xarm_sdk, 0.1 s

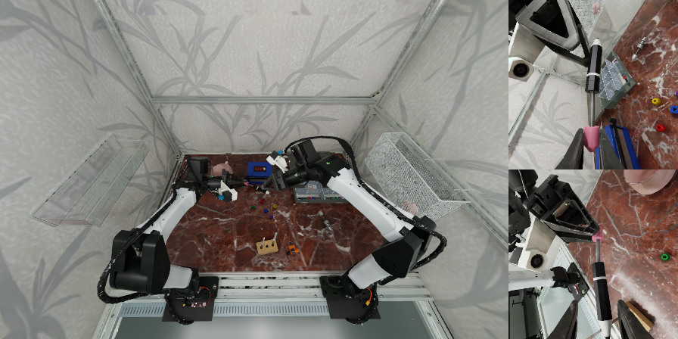R 291 12 284, 2 82 -58, 49 -51 -71, 35. L 329 101 253, 13 -97 -20, -49 11 -87, 13. Camera -45 55 798, 63 1 -77, 0 -100 -1
right.set_servo_cartesian([291.1, 12.4, 283.6, -129.3, -24.2, 17.1])
right.set_gripper_position(316)
left.set_servo_cartesian([329.4, 100.6, 253.1, -103.2, -27.2, -166.0])
left.set_gripper_position(121)

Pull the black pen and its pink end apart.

right.set_servo_cartesian([291.1, 17.0, 279.4, -129.5, -24.3, 17.2])
right.set_gripper_position(312)
left.set_servo_cartesian([329.3, 100.6, 252.8, -103.3, -27.4, -166.0])
left.set_gripper_position(0)
